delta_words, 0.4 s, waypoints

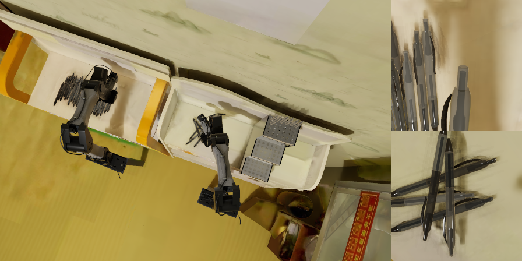R 63 1410 174, -17 96 22, 85 3 53, 32. L -426 1418 360, 4 100 6, 94 -2 -33, 13. Camera 1508, 0 99 14, 100 0 0

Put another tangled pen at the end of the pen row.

R left 1 down 78 near 5 tipnear 5 ccw 1 tipright 4 close 1 L left 6 down 66 away 11 tipaway 3 cw 1 close 13
